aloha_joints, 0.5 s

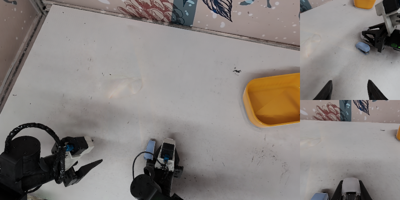R joints 64 114 40 39 60 30, 295 -27 50, 95 -1 -30, -1 -100 3, 25. L joints -13 42 20 -19 29 23, 216 171 126, 54 -63 -56, -76 -65 -1, 58. Camera 157 5 760, 35 7 -93, 21 -98 0
[-0.235, 0.727, 0.357, -0.327, 0.511, 0.395, 0.60, 1.119, 1.991, 0.694, 0.689, 1.048, 0.518, 0.26]

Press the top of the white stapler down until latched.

[-0.235, 0.727, 0.357, -0.327, 0.511, 0.395, 0.60, 1.127, 2.001, 0.660, 0.776, 1.060, 0.498, 0.42]
